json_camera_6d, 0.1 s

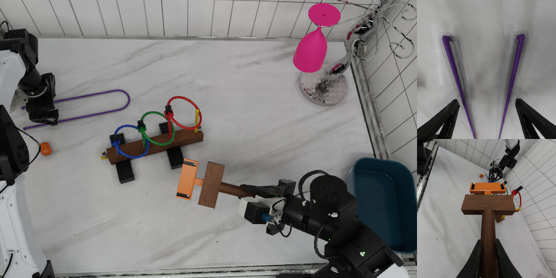R 75 111 682, -81 -25 53, 23 -97 -9, 20. L -438 -83 922, -6 41 91, -27 -89 37, 84. Camera 849, 6 -42 -90
{"right": {"position": [0.075, 0.111, 0.682], "rotation": [-0.538, -0.050, -0.842, 0.233, -0.968, -0.092], "gripper": 0.020}, "left": {"position": [-0.438, -0.083, 0.922], "rotation": [-0.960, 0.225, -0.168, -0.273, -0.886, 0.374], "gripper": 0.084}}

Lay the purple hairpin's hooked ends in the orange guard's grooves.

{"right": {"position": [0.075, 0.111, 0.682], "rotation": [-0.537, -0.048, -0.842, 0.233, -0.968, -0.093], "gripper": 0.008}, "left": {"position": [-0.439, -0.078, 0.931], "rotation": [-0.959, 0.224, -0.171, -0.275, -0.879, 0.391], "gripper": 0.085}}
